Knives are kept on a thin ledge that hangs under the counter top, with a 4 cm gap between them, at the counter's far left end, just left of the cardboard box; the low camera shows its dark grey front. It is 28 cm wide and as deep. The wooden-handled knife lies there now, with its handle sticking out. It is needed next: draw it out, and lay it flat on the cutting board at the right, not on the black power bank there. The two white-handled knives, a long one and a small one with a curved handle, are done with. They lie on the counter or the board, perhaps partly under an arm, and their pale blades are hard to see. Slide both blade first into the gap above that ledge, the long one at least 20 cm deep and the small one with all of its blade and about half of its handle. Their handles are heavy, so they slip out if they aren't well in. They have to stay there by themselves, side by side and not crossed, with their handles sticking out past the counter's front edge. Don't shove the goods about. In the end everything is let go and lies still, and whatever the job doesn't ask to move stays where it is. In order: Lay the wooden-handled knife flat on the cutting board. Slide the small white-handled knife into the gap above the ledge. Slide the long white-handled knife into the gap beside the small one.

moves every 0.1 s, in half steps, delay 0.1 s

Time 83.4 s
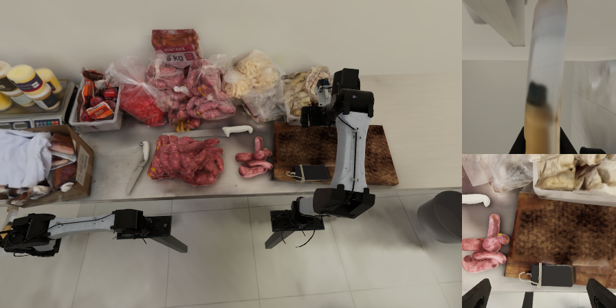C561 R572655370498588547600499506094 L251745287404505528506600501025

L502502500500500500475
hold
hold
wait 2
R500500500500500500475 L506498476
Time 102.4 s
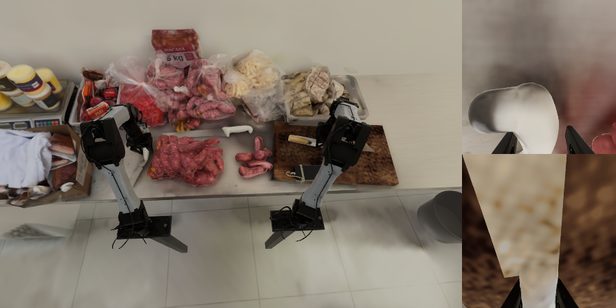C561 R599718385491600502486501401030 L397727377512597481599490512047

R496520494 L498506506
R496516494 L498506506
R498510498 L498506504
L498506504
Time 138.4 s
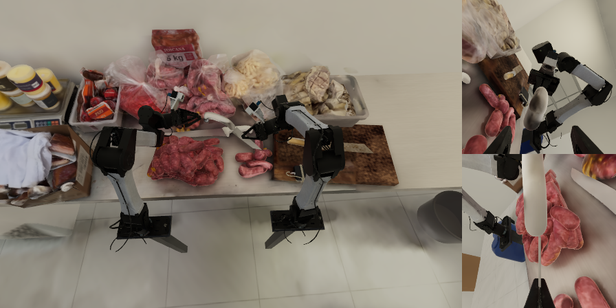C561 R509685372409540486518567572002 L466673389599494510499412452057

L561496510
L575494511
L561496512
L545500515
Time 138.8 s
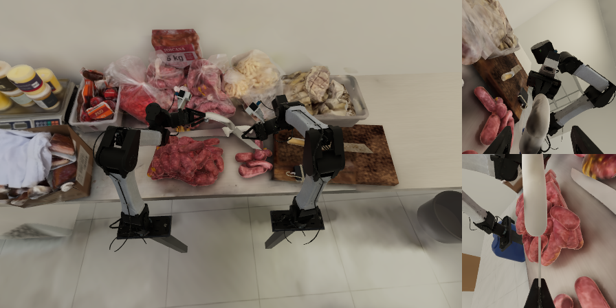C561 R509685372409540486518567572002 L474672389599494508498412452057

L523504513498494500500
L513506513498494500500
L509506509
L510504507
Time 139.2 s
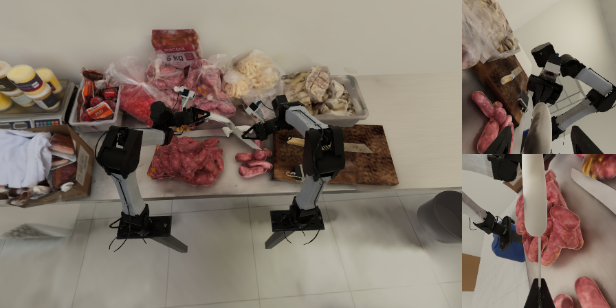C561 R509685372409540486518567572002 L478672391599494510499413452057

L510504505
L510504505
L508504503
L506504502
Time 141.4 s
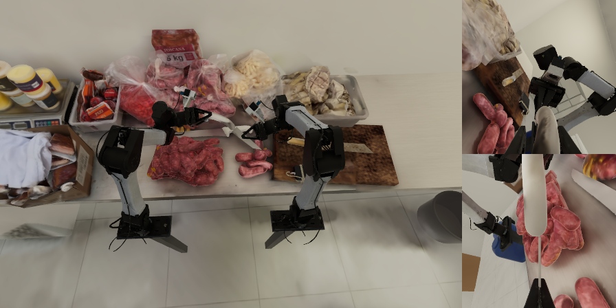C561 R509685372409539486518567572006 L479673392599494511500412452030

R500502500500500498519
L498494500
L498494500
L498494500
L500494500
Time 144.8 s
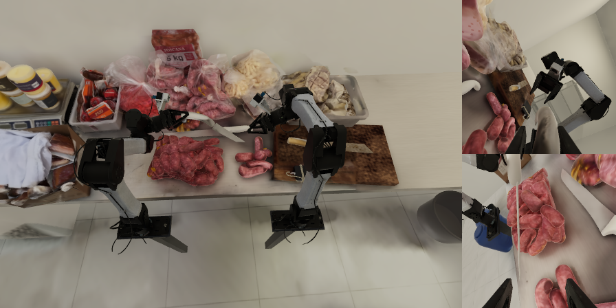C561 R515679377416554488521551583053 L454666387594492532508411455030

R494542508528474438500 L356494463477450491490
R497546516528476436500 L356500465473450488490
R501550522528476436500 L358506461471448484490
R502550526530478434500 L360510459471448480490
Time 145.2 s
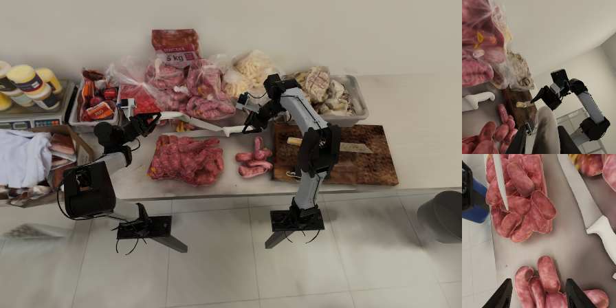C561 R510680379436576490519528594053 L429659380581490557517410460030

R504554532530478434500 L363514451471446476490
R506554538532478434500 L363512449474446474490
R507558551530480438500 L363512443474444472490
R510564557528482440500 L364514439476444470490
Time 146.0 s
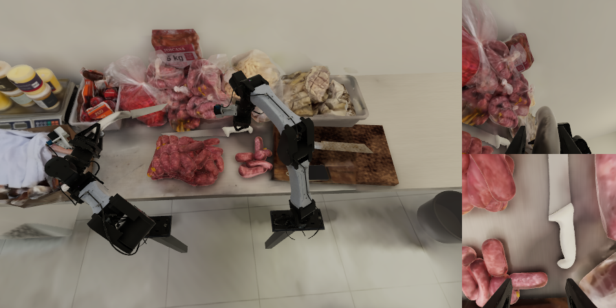C561 R504691392482598510503490599053 L383649359524488596525405482030

R512566557512492463500 L381526412489446457490
R508564559512492467500 L384522406493448457490
R509564555510492471500 L388518401497448460490
R509560551510494473500 L390514397498448462490
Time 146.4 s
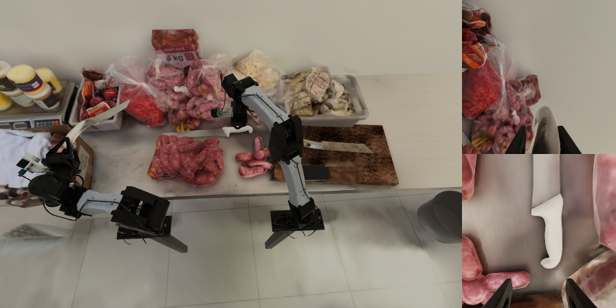C561 R504699400496599516497484599053 L363649343488490599517402492030

R507552541508494476500 L397508389502450464490
R506544532507496480500 L399506383504452466490
R507532518503496486500 L404514378506454466490
R507524512501496490500 L410516374508456466490
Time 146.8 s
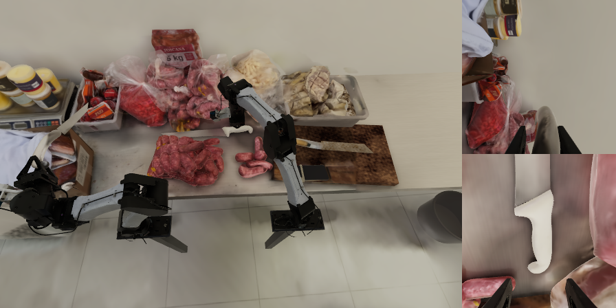C561 R504705406504598520494480598053 L347646324456491590510401495030

R507520508501498492500 L414524368512458465490
R508522506499498492500 L420528367514460467490
R508524504499498492500 L428530363514462469490
R508526503499498492500 L433530361516464473490
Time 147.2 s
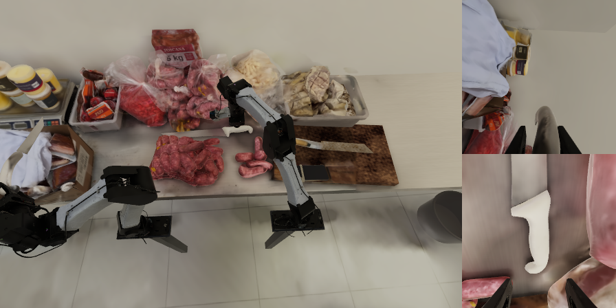C561 R504704407504598522493479597053 L333647302433495574498400492030

R508524503496500494500 L437536358516466473490
R506518500 L439546356518468475490
R504514498 L441556356518470475490
R504504498 L445566356517472477490
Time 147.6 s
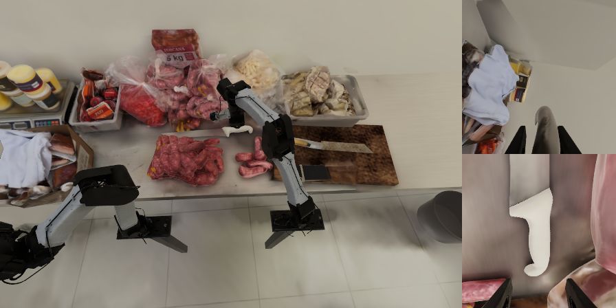C561 R504707407507598521492480598053 L323650279419498559491402484030

R504496498 L449580362515476479490
R502496498 L450590367515478481490
R502496498 L451610383511484483490
R502496498 L453622395507486484490
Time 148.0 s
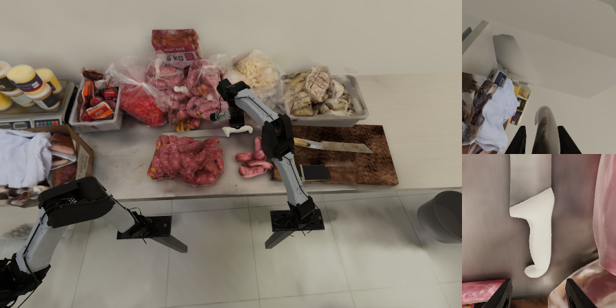C561 R505708407507598520492480598053 L314661257411503546484405475030

R502494500 L455638419501492488490
R500496500 L456646437497496490490
R500496500 L458656461493502492490
R498496500 L459660477490506493490
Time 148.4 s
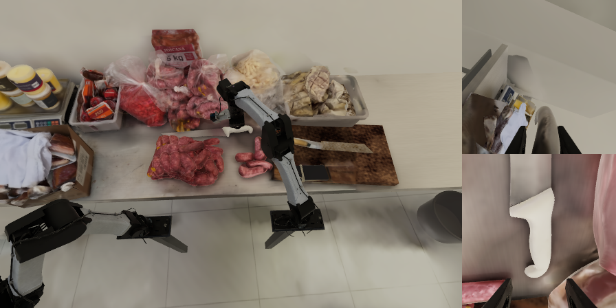C561 R505708407507598520492480598053 L307681244409509541478407471030

R500496500 L462662498488510495490
R500496500 L463662512486512495490
R500496500 L464660528486514497490
R500496500 L466658534486514497490
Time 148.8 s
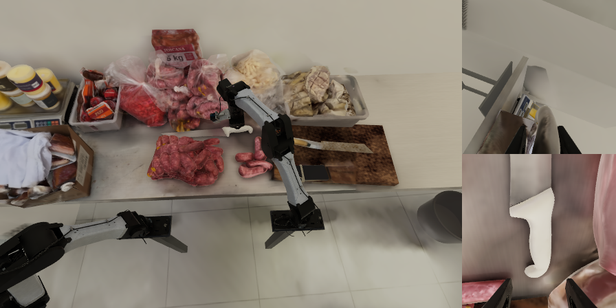C561 R505708407507598520492480598053 L300705242411515542472407476030

R500496500 L470650538490512499490
R500496500 L471644542494510500490
R500496500 L475628541496506502490
R500496500 L480614539
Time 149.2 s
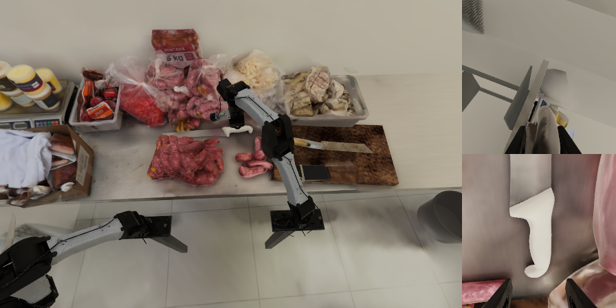C561 R505708407507598520492480598053 L294727247413519546469407481030

R500496500 L486588531
R500496500 L492568526
L501546518
L507534514
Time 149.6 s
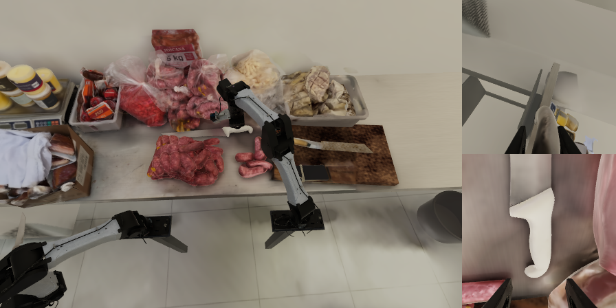C561 R505708407507598520492480598053 L290738251413519545471406484030

L511532515506504496490
L513534515508504495490
L515536517508504493490
L515534517508504493490
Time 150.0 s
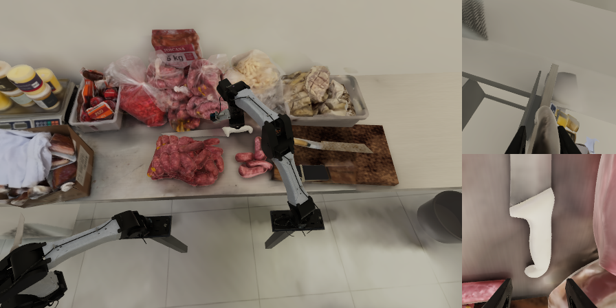C561 R505708407507598520492480598053 L290739251412518544473405485030

L513524515506504494490
L509512513504504498490
L507504510
L505502508
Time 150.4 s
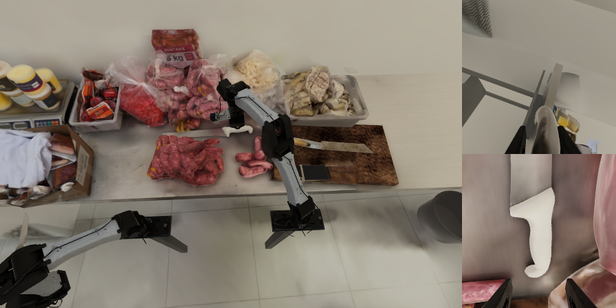C561 R505708407507598520492480598053 L291742252413519545471406483030

L506502506
L504504504
hold
hold
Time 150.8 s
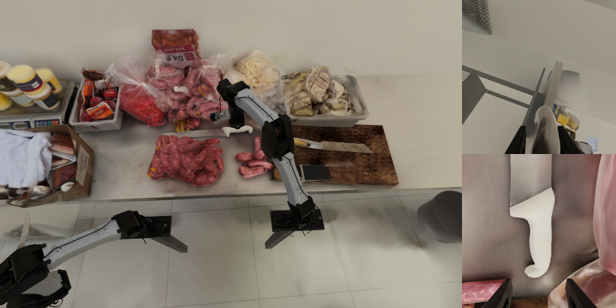C561 R505708407507598520492480598053 L291742253413519547470406483030

hold
L497504512502502498490
L494508524
L489514549502504498490
L484518569502504498490
L474514587502504500490
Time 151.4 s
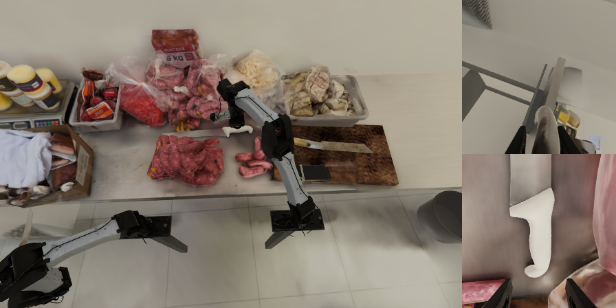C561 R505708407507598520492480598053 L291743258415518550469407482030

L464506594500504500490
L458496596498502502490
L454490593496500504490
R502514504500498502500 L454490591496498504490
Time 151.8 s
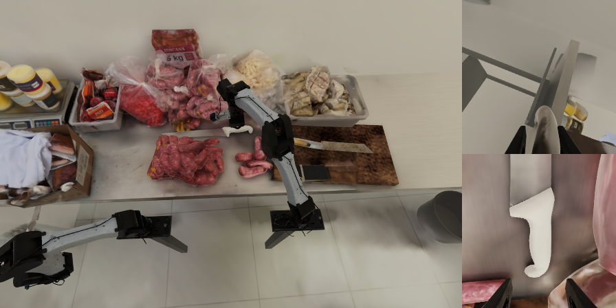C561 R505708407507598520492480598053 L287746278420519557467407484030

R505530510498498504500 L454494589498498502490
R507554516496496506500 L457498583500496502490
R511578523494496508500 L457498575500496502490
R509586523496498508500 L456496559502492504490
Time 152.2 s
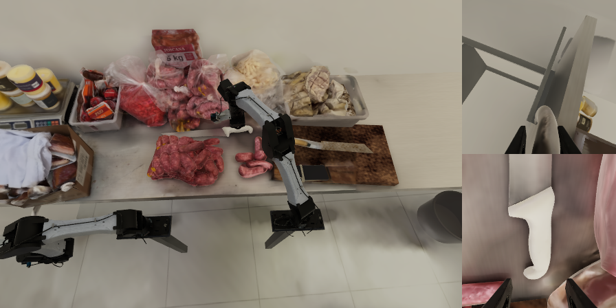C561 R505710408506598520491480598053 L282746297424519562465407486030

R503588520496498508500 L459496550502492506490
R495582514496496506500 L467502540504490506490
R491576511496496504500 L472506532504490504490
R494574508494498502500 L477506521504490502490
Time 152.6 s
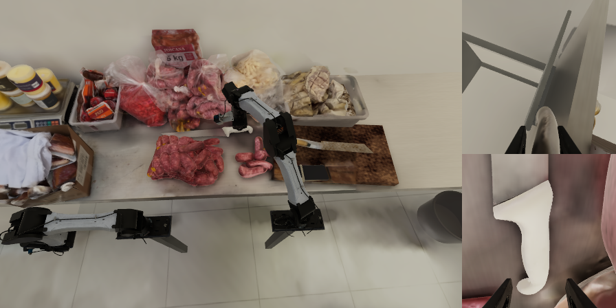C561 R507716411503598521492480598053 L279746308425516564467407485030

R498576504492498499500 L479508515502490500490
R502574498490498499500 L484508503500492500490
R504574494488500497500 L486508495500492498490
R504568492488500497500 L487508491500492498490
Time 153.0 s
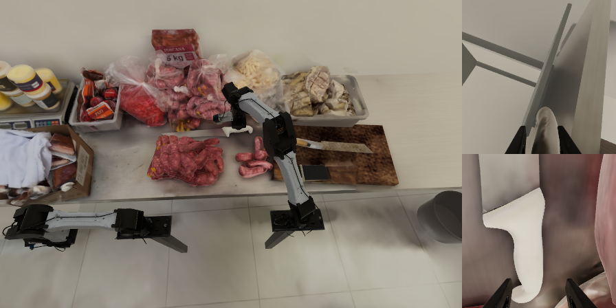C561 R506717412501597523491477597053 L278746312424514564468407483030

R504566492488500497500 L487510491498492498490
R504564492488500497500 L487508489498492498490
R504564492488500497500 L487508489498492498490
R505558490488500497500 L491508491498492498490
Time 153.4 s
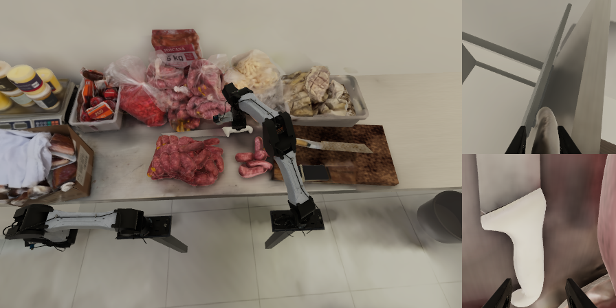C561 R506720412501598522491478597053 L277746312424514564468407482030

R504538492492500497500 L492508494498494498490
R500512498 L496508494
R498494502 L498508496
R498494502 L500508496
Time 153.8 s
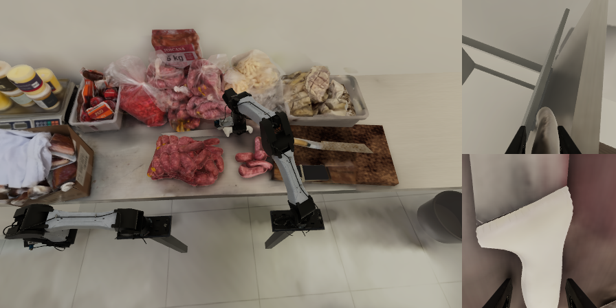C561 R507726411503598517491483598053 L276746311423514562469407482030

R498494502 L500508498
R498494504 L502508498
R498494504 L502508498
R498494502 L502508498
R498494502 L502508498
R498494502 L502508498
R498494504 L502506498
R498494502 L502506498
R498494502 L502506498
R498494502 L502506500
R498494502 L502506500
R498494502 L502506500
R498494502 L502506498
R498494502 L502506500
R498494502502500500460 L502506500500500498524
R498494502502500500460 L502506500500500498524
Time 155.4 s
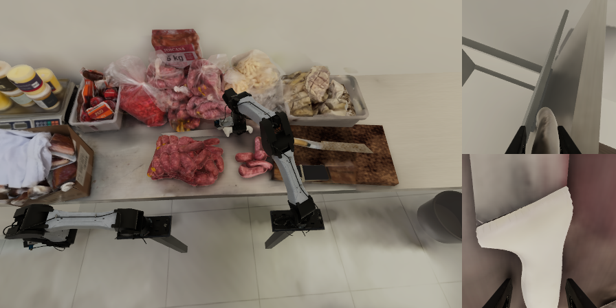C561 R507726411503598517491483598044 L276746311422514561469407482031

R500496498500500500466 L502504500500500498521
R500496498500500500466 L498480504501502508500
R500496498500500500466 L498480504502504506500
R500496498 L498480504502502506500
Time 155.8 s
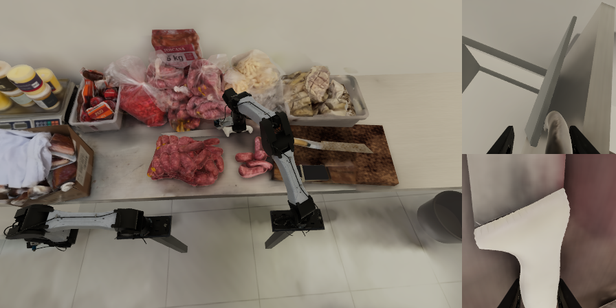C561 R507726412503598518491483598035 L276749310422517560466408483053

R500496500 L498480504502502506500
R500496498 L498482504502502506500
R500496500 L498482502502502506500
R500496500 L498482502502502506500
R500496500 L498482502502502506500
R500496500 L498484502
R500496500 L498488502
R500496500 L498490500
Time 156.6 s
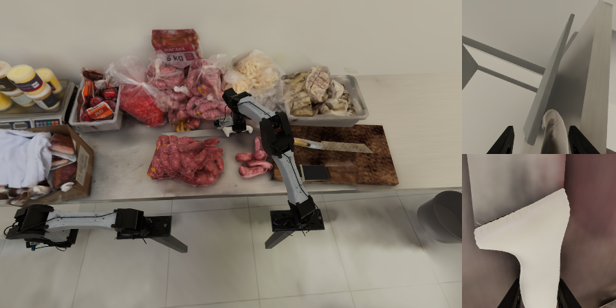C561 R507726412503598518491483598035 L276748311422516561467407482053

R500496502 L498492500
R500496502 L498494500
R500496502 L498496500
R500496502 L498496500
R500496502 L498496500
R500496502 L498496500
L498496500
L498496500
L498496500
L498496498
R498496502 L498496500
R500496502 L498496500
hold
L498496498
L498496498
hold
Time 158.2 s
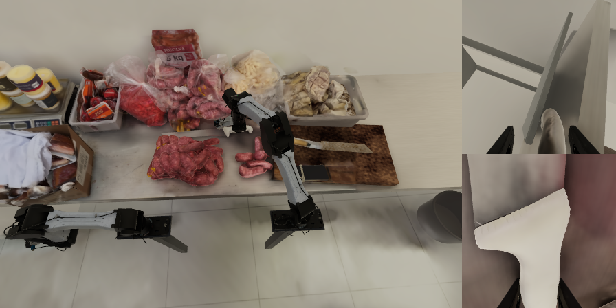C561 R507726411503598518491483598035 L276748311422515561468407482053

hold
hold
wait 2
R498494500 L511502485500500496500
R498490500 L520502471
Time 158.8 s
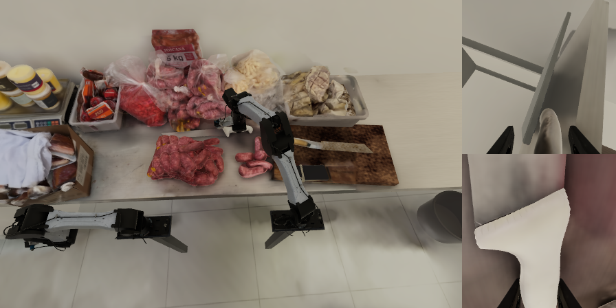C561 R507726411503598518491483598035 L276747311422515561468407482053

R496484498 L538498444501502492500
R496478498 L547492419499500490500
R496474496 L558484409499500488500
R494472494 L561476418499504488500
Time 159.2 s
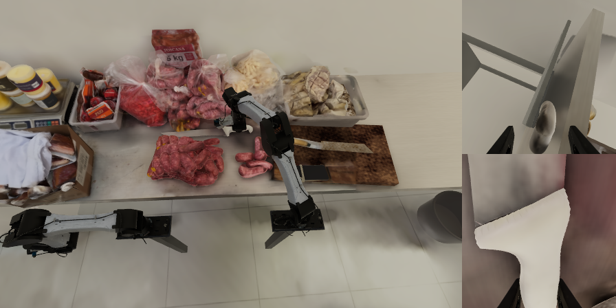C561 R507725411503598517491483598035 L282746301422518560464409481053

R494472494 L554480445499506490500
R494474494 L544490465501508492500
R496480494 L531506488500508494500
R496484494 L522516501500508494500
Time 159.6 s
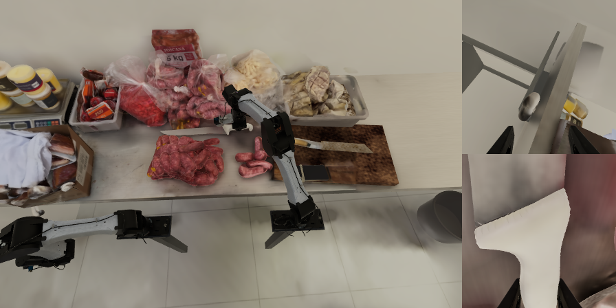C561 R507721411503598518491482598035 L288740290422520559462410481053

R496490494 L513516509500506494500
R496492496 L510512505500504496500
R496492498 L508510503
R494492498 L508510503
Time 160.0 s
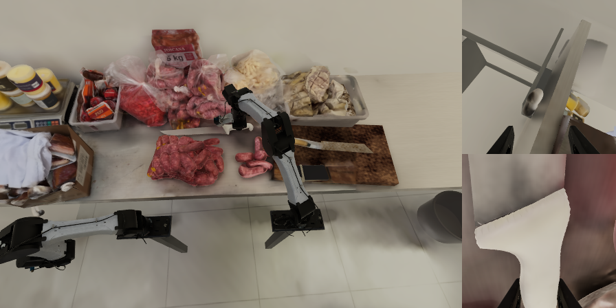C561 R507721411503598517491483598035 L290741291423521561460410481053

R494494498 L506508502
R496494498 L504508500
R494496498 L502506500
R496498498 L502506498
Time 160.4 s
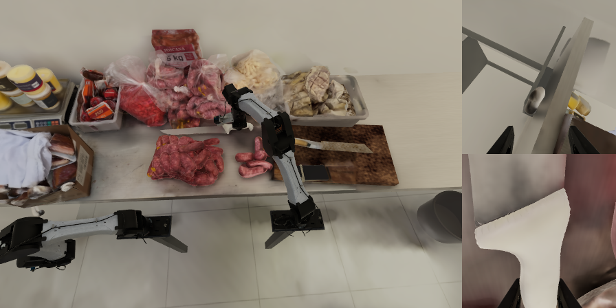C561 R507720411503598518492483598035 L291742291424522561460410482053

R496502498 L500504498
L500504498
L500504498
hold
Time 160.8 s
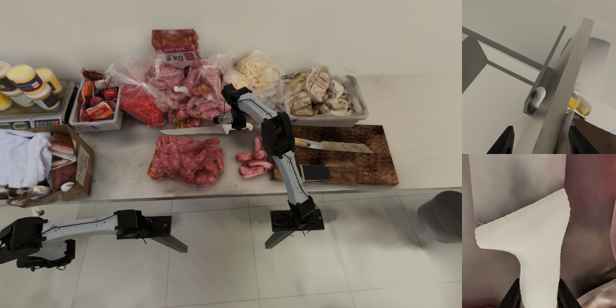C561 R506719411503598518491483598035 L291742291424522562459411482053

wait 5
R502504500
R502504500
R502504500
R502504500
R502504500
hold
hold
hold
R492490497502500502490 L510474501500502502500
R482478495504498504490 L518444501499504508500
R469454490509498509490 L536392504497506514500
R453428485515498513490 L542338505494508526500
R449394479519498519490 L542302507492510534500
R454374473519500523490 L545300511492512536500
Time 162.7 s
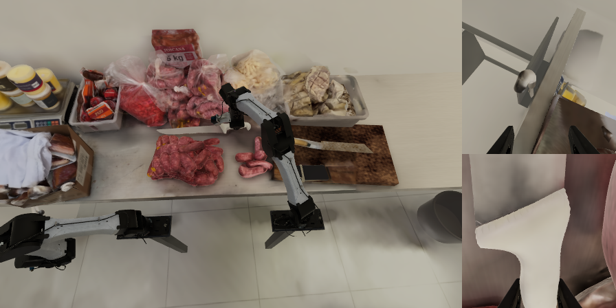C561 R502715409500598521491479597035 L297729291424519563462409482053

R465368454514506525490 L555320519494512532500
R474376432506510524490 L562334526494514526500
R485392395496526526490 L568344532496514524500
R490404367490538527490 L572344537496514524500
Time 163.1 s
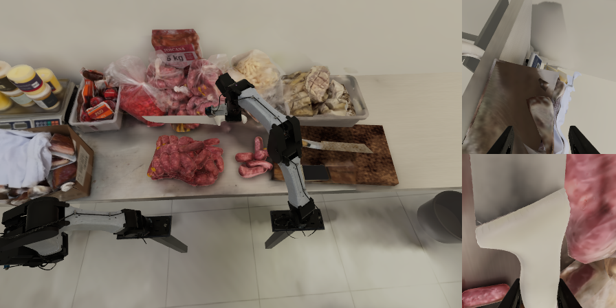C561 R497693403490595531496468595035 L304699293425508566480403488053

R500424372486554529490 L579350547498514524500
R507436394486566529490 L585356553499514522500
R513454429488576529490 L590368566501514522500
R518472445488580527490 L595376576501516522500
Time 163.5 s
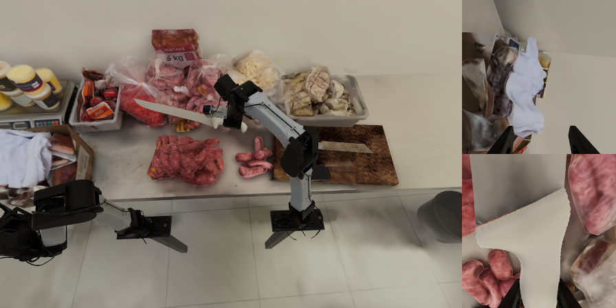C561 R497678384485594531521473594035 L315673298429498570496400492053

R523484457488582525490 L602400595503522520500
R522484463491582523490 L608414603503524518500
R522480469492582524490 L613438611505526516500
R524480475497582522490 L617452616505528516500
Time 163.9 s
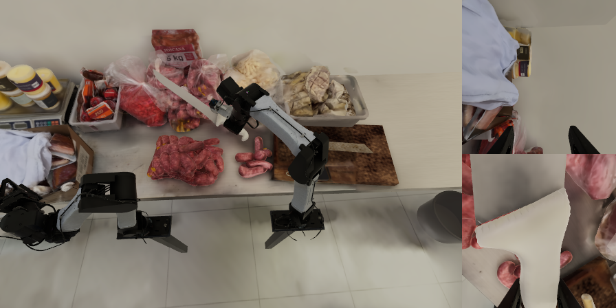C561 R501675376486594530557483580035 L331655313440488579511401494053

R525482478497582522490 L617472614507528514500
R527486478497584520490 L613484607509528513500
R529488480497584520490 L614500601509528511500
R531490482499584520490 L612508597509528513500
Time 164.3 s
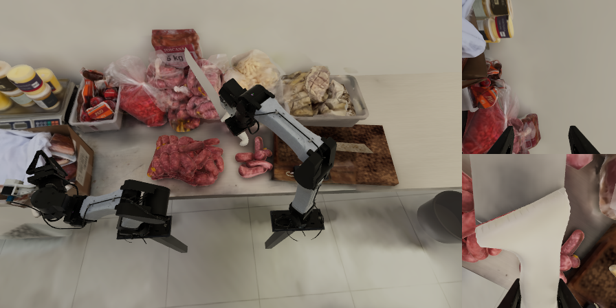C561 R504671372488594531585493553034 L353649334461482590519402488053

R533492484499582518490 L615516589509528513500
R533492486499582518490 L615520585509526513500
R531492488501582518490 L617522576507526512500
R533494488501584516490 L620526570507524514500
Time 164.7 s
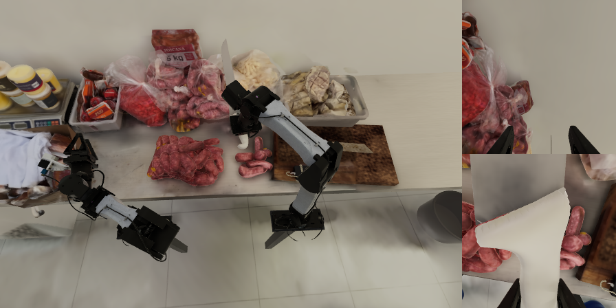C561 R508669368491594532599504517034 L377651352488476596521405479053

R535496488501584516490 L622526560505522514500
R535498490499582516490 L625528554505520514500
R537500492499582514490 L625526544503518514500
R536502494499582514490 L626526540503516514500
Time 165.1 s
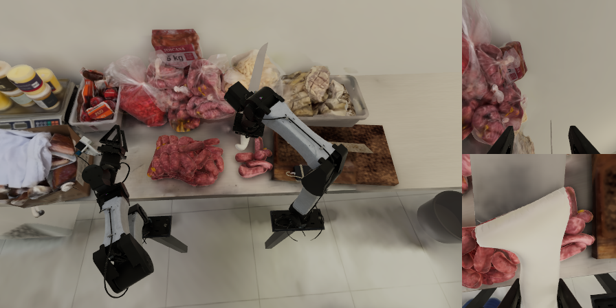C561 R512668365494595531597513478034 L403656363515475596520406473053

R536506498497582514490 L626528534499514514500
R536506500497582514490 L626528528499514514500
R534510504495582516490 L627518518503512516500
R534512508493582518490 L629506514505510514500
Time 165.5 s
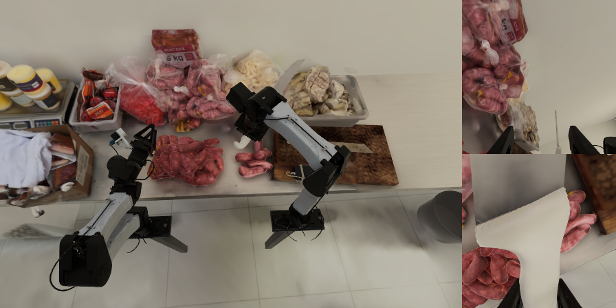C561 R515667363496596529580520444034 L430664369537483592520405475053

R525516514487578521490 L632494508507508512500
R517522519482574525490 L632478506511506509500
R500534538476566533490 L628472502514504507500
R482544557472558538490 L624470500514502505500
